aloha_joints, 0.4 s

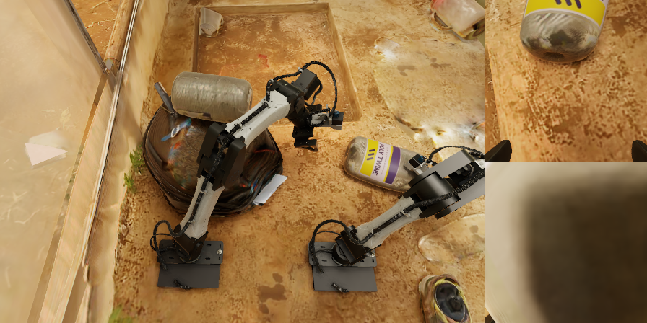R joints -63 113 74 -62 -25 -100, 203 -478 41, 31 33 -89, 58 -81 -10, 94. L joints -40 125 117 -59 28 58, 335 -160 162, -5 -58 -81, -97 21 -9, 94. Camera -195 48 957, 48 3 -88, 2 -100 -2
[-0.702, 2.181, 2.036, -1.029, 0.493, 1.009, 1.00, -1.106, 1.970, 1.299, -1.077, -0.440, -1.750, 1.00]

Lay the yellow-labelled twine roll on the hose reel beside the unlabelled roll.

[-0.702, 2.181, 2.036, -1.029, 0.493, 1.009, 1.00, -1.084, 1.747, 1.033, -1.089, -0.468, -1.786, 1.00]
